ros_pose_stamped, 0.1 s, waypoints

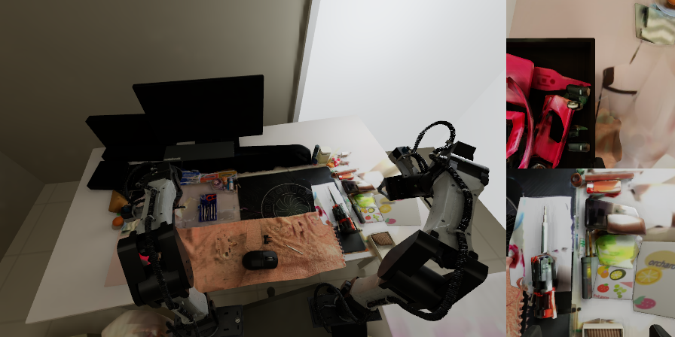R 286 -396 217, 49 5 -87, 9 -100 -1, 67. L 281 367 120, -10 51 -85, 98 18 -1, 2. Camera -49 63 804, 62 -4 -79, -9 -100 -2
right_pose: {position: {x: 0.2860, y: -0.3965, z: 0.2165}, orientation: {x: -0.966, y: -0.041, z: -0.253, w: 0.016}}
right_gripper: {position: 0.0668}
left_pose: {position: {x: 0.2807, y: 0.3669, z: 0.1202}, orientation: {x: -0.618, y: -0.738, z: -0.171, w: 0.209}}
left_gripper: {position: 0.0016}

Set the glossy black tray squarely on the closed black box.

right_pose: {position: {x: 0.2862, y: -0.3965, z: 0.2167}, orientation: {x: -0.967, y: -0.039, z: -0.253, w: 0.016}}
right_gripper: {position: 0.0661}
left_pose: {position: {x: 0.2803, y: 0.3657, z: 0.1098}, orientation: {x: -0.621, y: -0.735, z: -0.170, w: 0.211}}
left_gripper: {position: 0.0000}
